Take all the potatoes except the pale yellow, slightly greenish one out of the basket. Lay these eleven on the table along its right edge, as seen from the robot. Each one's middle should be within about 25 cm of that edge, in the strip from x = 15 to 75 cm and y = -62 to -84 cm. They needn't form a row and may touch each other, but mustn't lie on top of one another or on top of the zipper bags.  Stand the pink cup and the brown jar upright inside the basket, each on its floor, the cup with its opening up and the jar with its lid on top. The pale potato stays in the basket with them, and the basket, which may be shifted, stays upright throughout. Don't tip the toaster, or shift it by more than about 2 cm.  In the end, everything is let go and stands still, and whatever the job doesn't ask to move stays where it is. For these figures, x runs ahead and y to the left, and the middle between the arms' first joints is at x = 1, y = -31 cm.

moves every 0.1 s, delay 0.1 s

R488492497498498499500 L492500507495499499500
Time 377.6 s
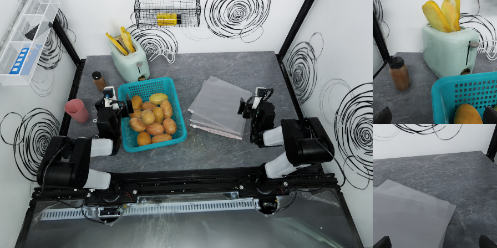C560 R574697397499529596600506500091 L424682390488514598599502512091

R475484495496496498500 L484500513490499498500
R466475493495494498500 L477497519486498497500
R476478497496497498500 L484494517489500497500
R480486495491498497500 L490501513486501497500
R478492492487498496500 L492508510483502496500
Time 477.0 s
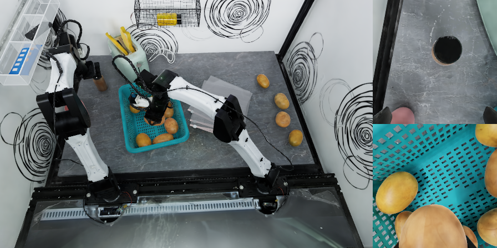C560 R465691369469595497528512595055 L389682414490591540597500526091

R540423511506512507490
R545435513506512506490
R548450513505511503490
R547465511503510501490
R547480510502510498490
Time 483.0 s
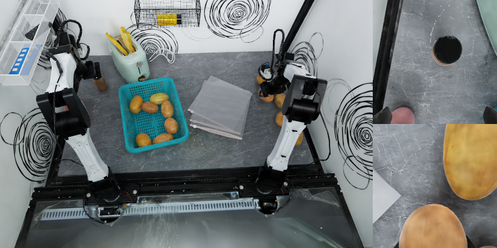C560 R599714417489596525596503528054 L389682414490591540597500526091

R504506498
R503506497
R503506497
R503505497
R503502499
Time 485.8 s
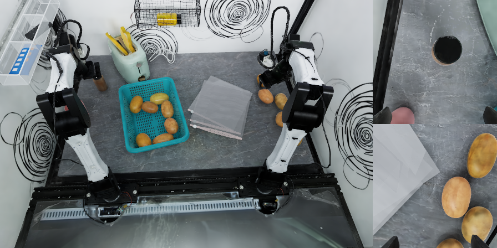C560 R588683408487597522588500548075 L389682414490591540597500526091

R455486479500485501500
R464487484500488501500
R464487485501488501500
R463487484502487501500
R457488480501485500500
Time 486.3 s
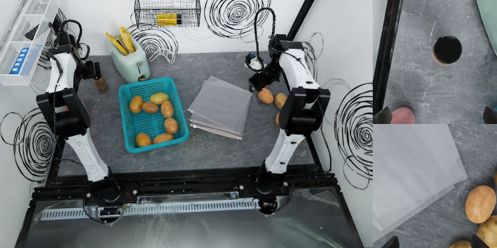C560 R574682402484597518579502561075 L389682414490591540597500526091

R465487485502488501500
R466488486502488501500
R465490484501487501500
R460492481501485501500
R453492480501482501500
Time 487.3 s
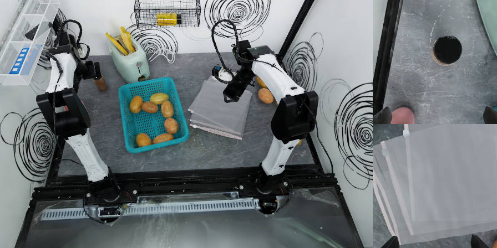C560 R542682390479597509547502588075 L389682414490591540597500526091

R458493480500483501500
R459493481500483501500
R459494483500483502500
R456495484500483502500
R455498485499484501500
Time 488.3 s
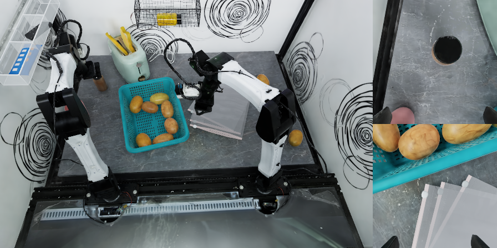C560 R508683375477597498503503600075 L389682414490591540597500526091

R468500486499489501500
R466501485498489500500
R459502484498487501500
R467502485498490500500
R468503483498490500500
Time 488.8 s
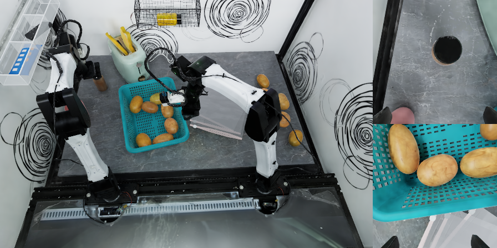C560 R494685369478597494488503599075 L389682414490591540597500526091

R467503483498491500500
R462504483498490500500
R468504483498491500500
R474504484498493500500
R480503487498495500500
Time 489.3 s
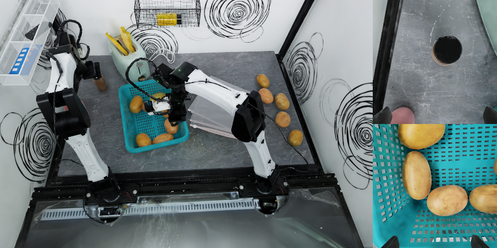C560 R482687364479597491477504597075 L389682414490591540597500526091

R480501489498495500500
R480502489498496500500
R483502488498496500500
R487502488498497499500
R489501490498498500500
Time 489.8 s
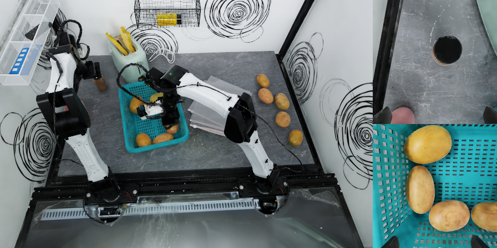C560 R476688362479597490472504596075 L389682414490591540597500526091

R489500491498498500500
R490501491
R488501491498498500500
R491501492
R494501493
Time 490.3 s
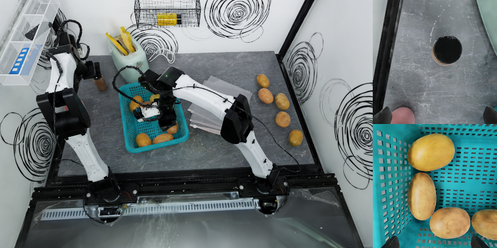C560 R473689360479597490470503595075 L389682414490591540597500526091

R497500493
R497499494
R497499494
R497499494
R497500495
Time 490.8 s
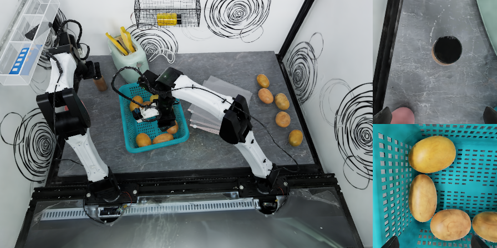C560 R473689360479597489469504595075 L389682414490591540597500526091

R498500496
R499501498
hold
hold
hold
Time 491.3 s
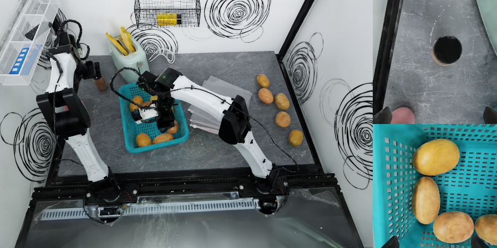C560 R472689359480597488469505595075 L389682414490591540597500526091

R499515498500500499494
R498530496499500497494
R498535495499500497500
R495537496500499498500
R493537499
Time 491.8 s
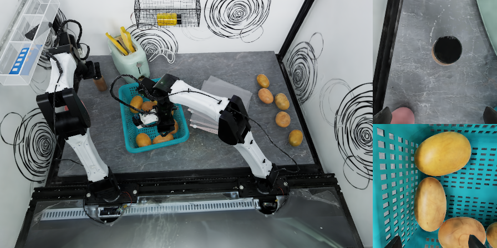C560 R473699356484598485469509595070 L389682414490591540597500526091

R494537500
R495528501
R494523503
R494519504
R496520502
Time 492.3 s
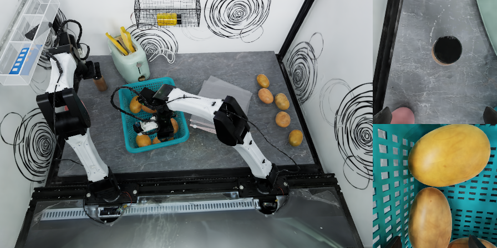C560 R471707355483598485469509595070 L389682414490591540597500526091

R498520501
R498518501
R499516501
R500515501
R501515500
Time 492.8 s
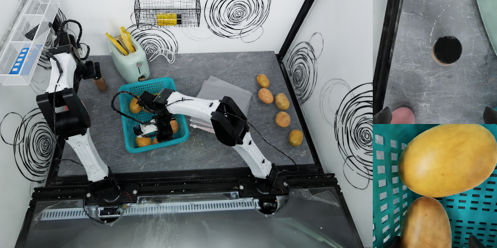C560 R470712355482597486469508595070 L389682414490591540597500526091

R501516500
R501514499
R502512499
R503510499
R503509499
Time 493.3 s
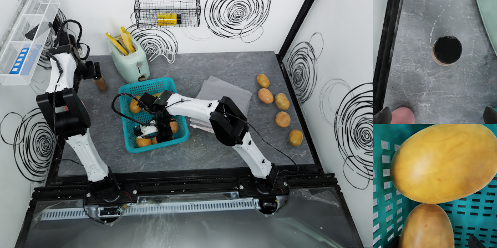C560 R470714355482597486469507595070 L389682414490591540597500526091

R503509499
R504508499
R504508499
R504506499
R503503499
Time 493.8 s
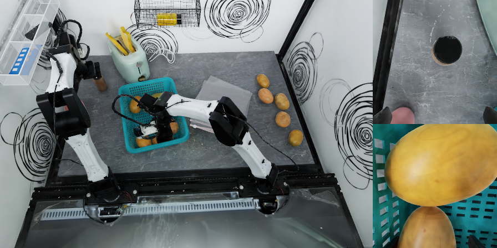C560 R470716355482597487469507595069 L389682414490591540597500526091

R503502499
R503501498
R502500498
R502500498
R501499499
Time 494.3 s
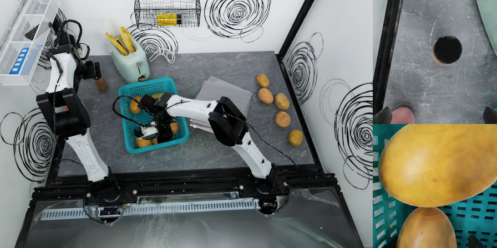C560 R470716355483598487469507595069 L389682414490591540597500526091

R501499499
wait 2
R501499499499500499460
R501498499499500499460
R498498502500501501466
R497497504501501501468
R496497505501501502468
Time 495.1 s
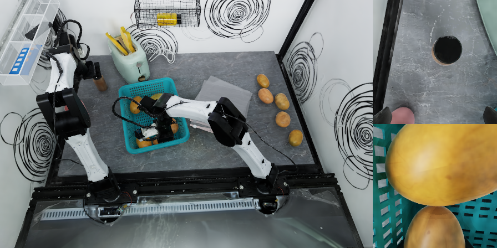C560 R472717354485598486469509595050 L389682414490591540597500526091

R496497505501501502468
R496497505
R496497504
R496497503
R497498502
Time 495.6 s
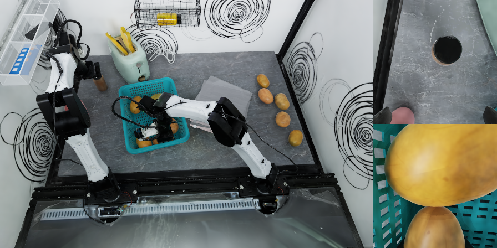C560 R471716354485598486469509595050 L389682414490591540597500526091

R497498502
R498498502
R498498501
R499498501
hold
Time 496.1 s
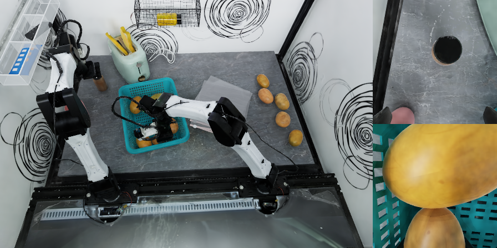C560 R471716354484598486469508595050 L389682414490591540597500526091

hold
R501474501
R502450502501500501490
R504429503502503504490
R510420502502507505490
R519416500502512506490
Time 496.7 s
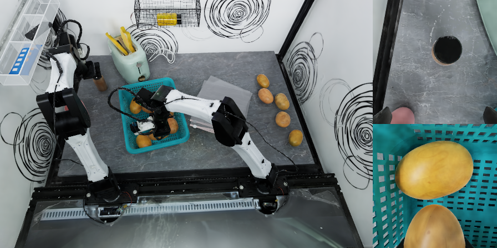C560 R468702357479597489471504595050 L389682414490591540597500526091

R522411500503516508490
R528418501502519508490
R532427501501520507490
R540448503500520503490
R545464503499519501490
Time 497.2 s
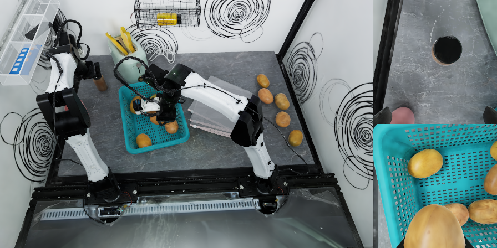C560 R476674359468595497492500600050 L389682414490591540597500526091

R538478501498514499490
R541488501498514498490
R542492502498515497490
R549494502498517497490
R536491503500513499490
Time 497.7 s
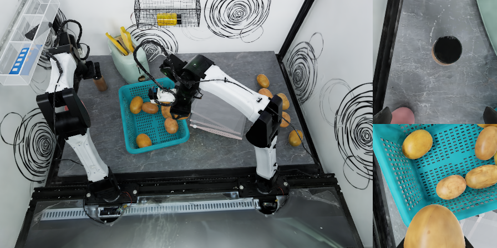C560 R492670362470596499512504599050 L389682414490591540597500526091

R536491502500513499490
R538494503500514498490
R544497502499516497490
R549497504499518497490
R550496503499519497490
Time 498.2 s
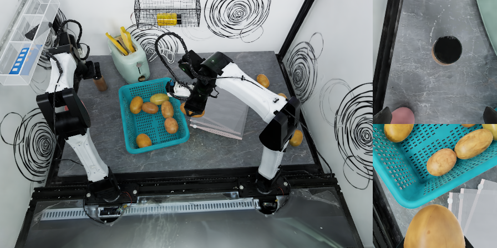C560 R506669365473596502531507595050 L389682414490591540597500526091

R546498502499517496490
R546500501498517496490
R547503500498518496490
R548505500498517497490
R548506500500517498490
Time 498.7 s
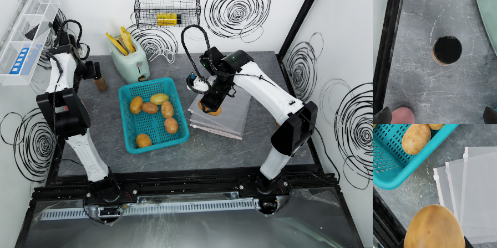C560 R525671368477597504555509583050 L389682414490591540597500526091

R547507501500517498490
R545508501501517498490
R543510504502517499490
R543513505503516499490
R543514505503516499490
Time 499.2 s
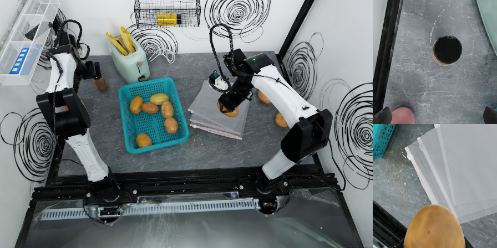C560 R542675370480598507572510569050 L389682414490591540597500526091

R530509504504511499490
R529511504504511499490
R531514505504511499490
R539519505503513499490
R532515505503511499490
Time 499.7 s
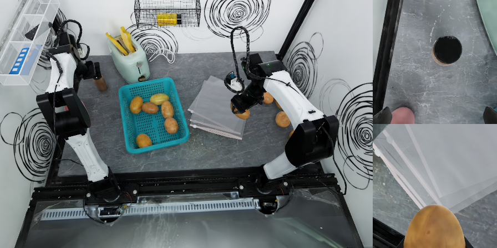C560 R555681372481598510584510554050 L389682414490591540597500526091

R529516505504509499490
R530517506504509499490
R535522505504510499490
R529517505504507499490
R526519505504505499490
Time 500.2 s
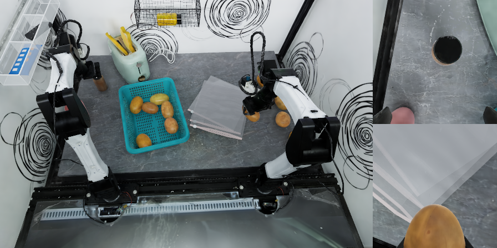C560 R569690375484598514592510538050 L389682414490591540597500526091

R527521507504505499490
R532527506503506499490
R526523505502504499490
R523527505
R522529505502498500490
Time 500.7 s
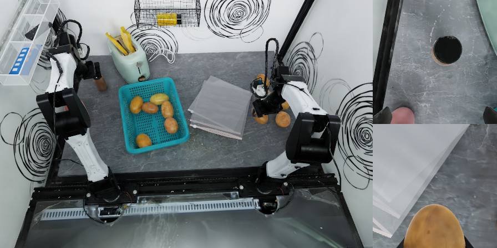C560 R579697377486597517595508530050 L389682414490591540597500526091

R522532504
R516525502
R507522503502497500490
R501520502502497500490
R499522500501497500490
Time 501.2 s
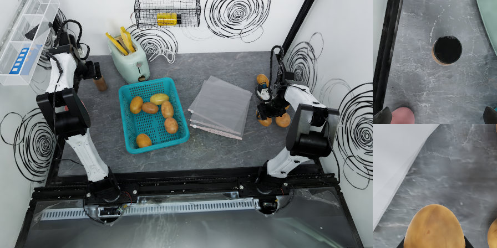C560 R586706379487597518595508529050 L389682414490591540597500526091

R499522498
R499518498
R499515498
R499514498
R499514497
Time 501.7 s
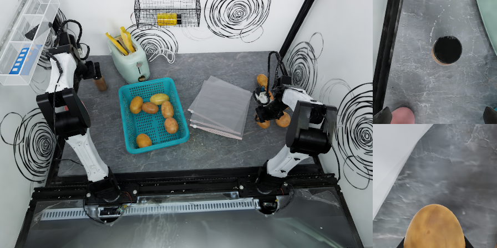C560 R586711380487597519595507530050 L389682414490591540597500526091

R499515496
R498514495
R498510495
R498507495
R498506495
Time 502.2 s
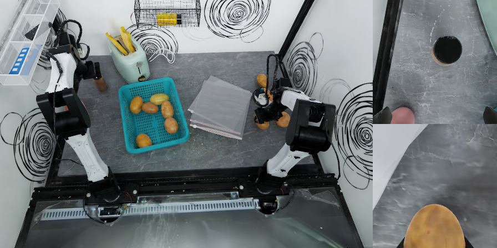C560 R586714380487597519595507530050 L389682414490591540597500526091

R498506495
R498506494
R498505494
R499503497
hold
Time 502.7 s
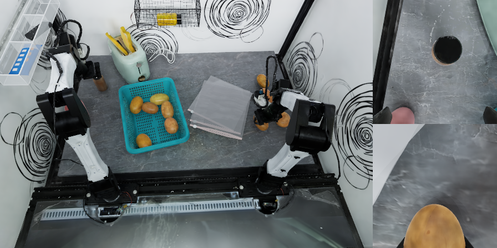C560 R586716378486597518595508531050 L389682414490591540597500526091

hold
hold
hold
R500500499500500500522
R500500499500500500522
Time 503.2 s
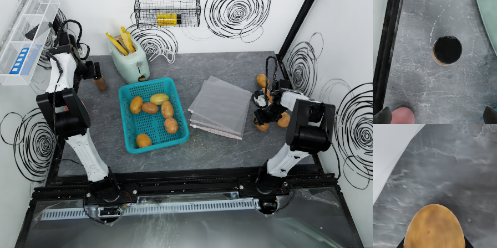C560 R586716379486597518595508532052 L389682414490591540597500526091

R500500500500500500519
hold
hold
hold
R501477497
R503454494
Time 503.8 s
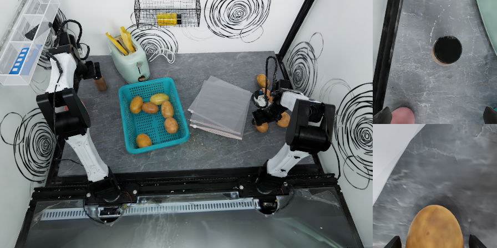C560 R586716379486597518595508532071 L389682414490591540597500526091

R500431493
R496417494502498500500
R485426488499497501500
R476441480495497502500
R465460475493497502500
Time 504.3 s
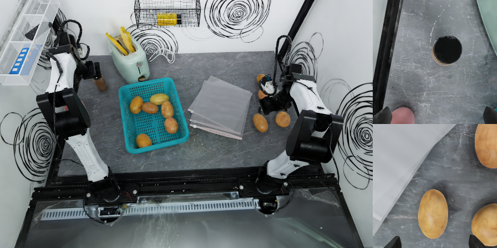C560 R585690379486597522594506534071 L389682414490591540597500526091

R458468476494498502500
R470477482496500501500
R471480487498501501500
R469483490499502500500
R460483491500501500500
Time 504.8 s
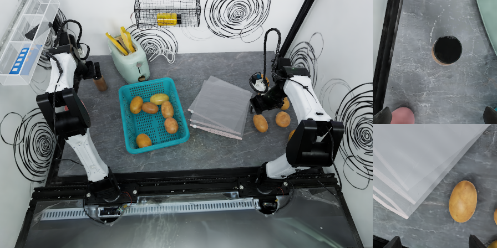C560 R571684373482597514592511538071 L389682414490591540597500526091

R470483494
R472484495502503499500
R470486496501503499500
R462486495501501499500
R472487497
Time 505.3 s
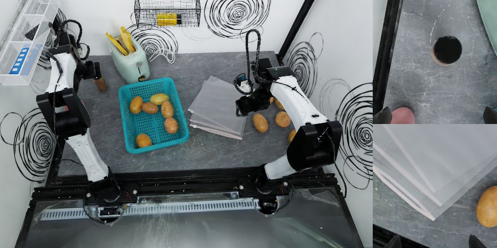C560 R555682369480597511589514543071 L389682414490591540597500526091

R473489499502503498500
R470492499501502498500
R462493499
R471494500501502499500
R472494501501503499500
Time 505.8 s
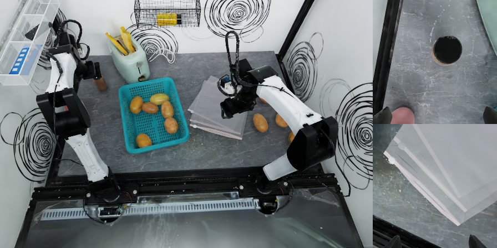C560 R540681366479597507587515546071 L389682414490591540597500526091

R469494502501502499500
R460494502501501499500
R469494502
R470495502502502499500
R467494502503502500500
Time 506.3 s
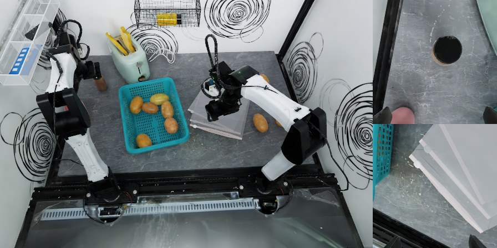C560 R528682363479598504586516548071 L389682414490591540597500526091

R459494502503500500500
R467495503
R467495504503501500500
R465496503502501500500
R458496502
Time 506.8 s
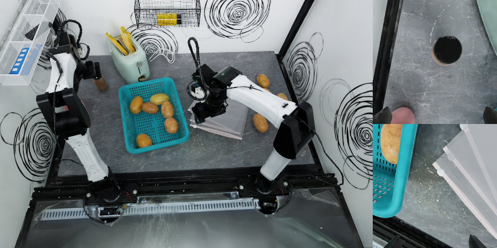C560 R514682362479598502585517550071 L389682414490591540597500526091

R467496501502501500500
R469497500502501500500
R466496501502501500500
R458497500502500501500
R467498498
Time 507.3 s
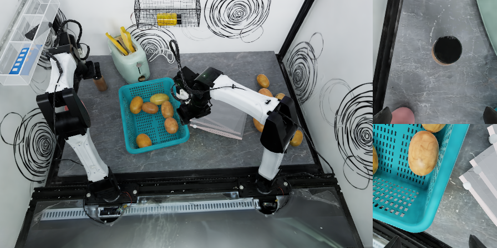C560 R498683360477597500582519553071 L389682414490591540597500526091

R469499497
R466498498502501500500
R458498499502500500500
R468499497
R470501496
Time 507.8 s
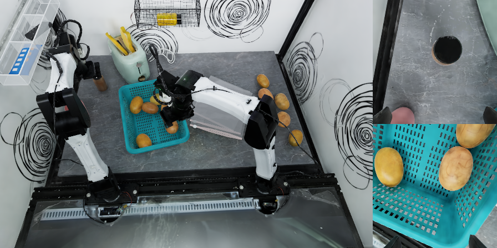C560 R483685357475597499580521556071 L389682414490591540597500526091

R469500496501501498500
R463500497
R470501495501500499500
R478502495
R483500496501502497500
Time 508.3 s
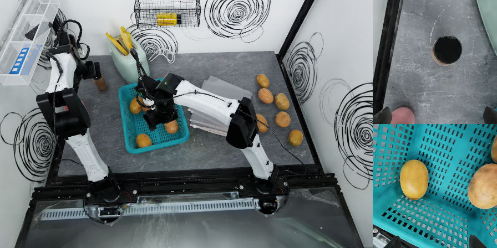C560 R470686354475597497579522558071 L389682414490591540597500526091

R482499498
R483500496
R489502496501501497500
R492501498502501497500
R494501499502501497500
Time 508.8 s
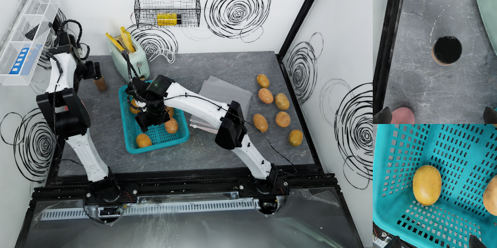C560 R463686353475597496579522558071 L389682414490591540597500526091

R493500498502501498500
R493501498502501498500
R493501498502501497500
R495501499502501497500
R498501499502501497500
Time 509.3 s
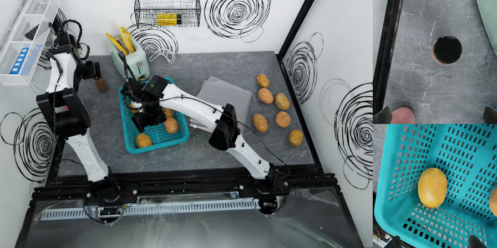C560 R459686353474596497578523558071 L389682414490591540597500526091

R504502498502502496500
R504501499502502497500
R502500499502502498500
R502500500503501498500
R501498500503501499500
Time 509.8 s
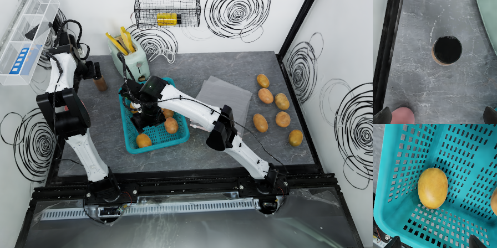C560 R460687352477597496579521557071 L389682414490591540597500526091

R501498500
R501497501
R499495502
R499494502
R499494501
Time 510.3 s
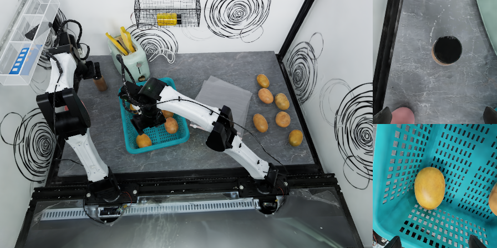C560 R460688352479598498580518557071 L389682414490591540597500526091

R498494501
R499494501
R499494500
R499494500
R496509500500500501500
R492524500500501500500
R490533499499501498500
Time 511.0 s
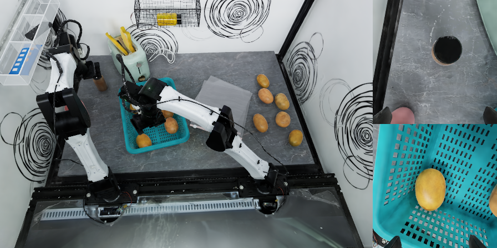C560 R460690353478598498580519557071 L389682414490591540597500526091

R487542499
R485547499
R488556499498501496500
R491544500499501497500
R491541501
